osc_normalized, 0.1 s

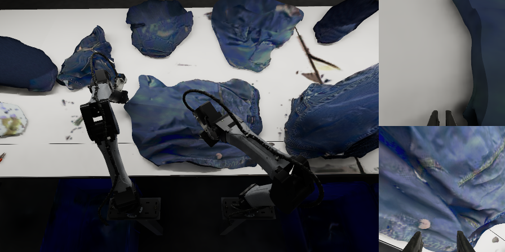R 263 -94 160, 44 -2 -90, 59 -75 30, 35. L 542 335 41, 46 -25 -85, -25 -96 15, 9. Camera -184 0 952, 52 0 -85, 0 -100 -1

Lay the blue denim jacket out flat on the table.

[0.008, -0.059, 0.043, 0.043, -0.005, -0.062, 0.12, 0.001, 0.003, -0.012, 0.000, -0.023, -0.002, 0.93]
